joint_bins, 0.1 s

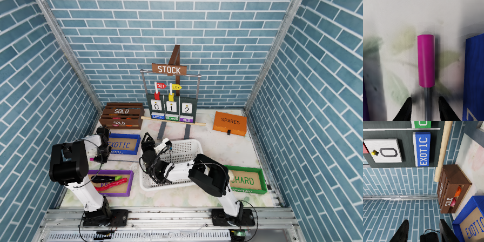R joints 65 118 68 50 52 90, 339 120 209, 97 24 -1, -1 -1 -100, 40. L joints 11 105 59 -39 -19 -75, 307 418 15, 2 33 -94, 100 -6 0, 36. Camera -126 -51 893, 64 -1 -76, -1 -100 1

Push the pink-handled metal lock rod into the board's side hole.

128 128 128 128 128 128 109 132 128 129 129 129 133 98
